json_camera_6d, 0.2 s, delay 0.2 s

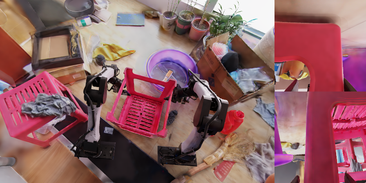R 191 20 911, -77 14 62, -26 83 -50, 58. L -48 -1 1004, 74 50 45, 23 -82 53, 58. Camera 1001, 2 -43 -90
{"right": {"position": [0.191, 0.020, 0.911], "rotation": [0.584, 0.542, 0.604, -0.256, 0.829, -0.497], "gripper": 0.058}, "left": {"position": [-0.048, -0.001, 1.004], "rotation": [-0.630, 0.287, 0.722, 0.231, -0.818, 0.527], "gripper": 0.058}}

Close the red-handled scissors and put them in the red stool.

{"right": {"position": [0.245, 0.040, 0.902], "rotation": [0.717, 0.499, 0.487, -0.286, 0.847, -0.447], "gripper": 0.059}, "left": {"position": [-0.110, -0.006, 1.001], "rotation": [-0.639, 0.246, 0.729, 0.223, -0.848, 0.481], "gripper": 0.058}}
